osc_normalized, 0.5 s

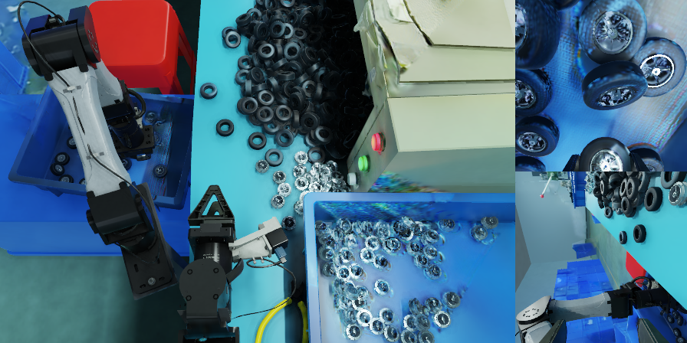R 153 207 131, 34 92 -20, -7 -19 -98, 53. L 19 530 -223, 0 -2 -100, 98 -19 0, 35. Camera 142 -8 744, 14 36 -92, 93 -37 0

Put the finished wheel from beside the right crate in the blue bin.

[0.000, -0.001, 0.002, -0.001, 0.002, -0.002, -0.13, 0.000, 0.000, 0.000, 0.001, -0.004, -0.003, -0.09]
